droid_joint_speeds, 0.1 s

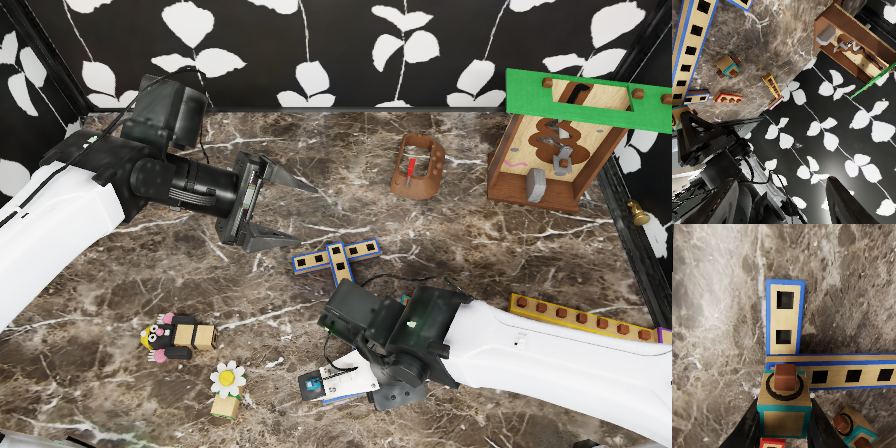R joints 60 91 58 -49 1 -45, 149 -49 69, 7 12 -99, 97 24 10, 31. L joints -19 90 79 -46 53 -80, 303 58 252, 5 -86 -51, 69 -34 64, 64. Camera 1 5 712, 53 1 -85, 0 -100 -1

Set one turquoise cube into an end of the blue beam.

[0.00, 0.30, 0.32, -0.26, 0.01, 0.01, 1.00, 0.00, 0.00, 0.00, 0.00, 0.00, 0.00, 0.29]
